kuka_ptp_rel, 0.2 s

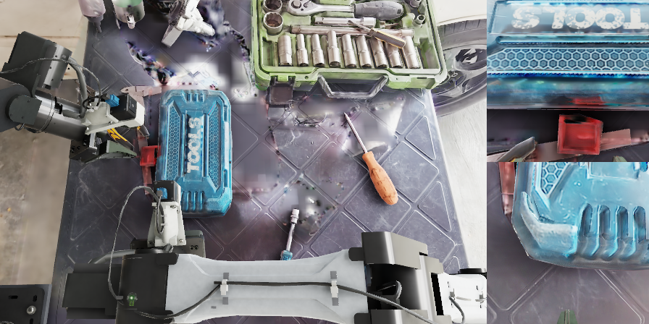R joints 88 138 118 -70 33 86, 108 73 67, 55 -1 -84, 3 -100 3, 0. L joints -22 98 53 -24 40 60, 276 160 69, 1 -70 -71, -100 -1 0, 53. Camera -2 0 704, 35 -6 -94, -2 -100 5

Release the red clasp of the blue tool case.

R: PTP_REL {A1 0.02, A2 0.54, A3 0.60, A4 -0.18, A5 0.08, A6 0.23}
L: PTP_REL {A1 -0.04, A2 -0.07, A3 -0.33, A4 0.47, A5 -0.09, A6 -0.06}
L: GRIP(53.2)
